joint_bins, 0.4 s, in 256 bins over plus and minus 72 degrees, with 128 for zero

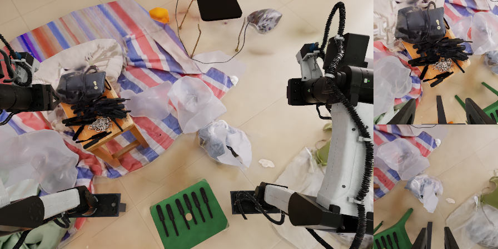R joints -12 77 99 -84 -5 -11, 276 -352 309, 47 0 -88, 2 -100 1, 20. L joints 13 78 97 -84 8 10, 278 353 296, 44 -4 -89, 1 -100 5, 59. Camera -33 -48 837, 38 0 -92, -2 -100 -1

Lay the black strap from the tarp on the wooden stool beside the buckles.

128 128 128 128 128 128 54 128 128 129 128 128 128 163
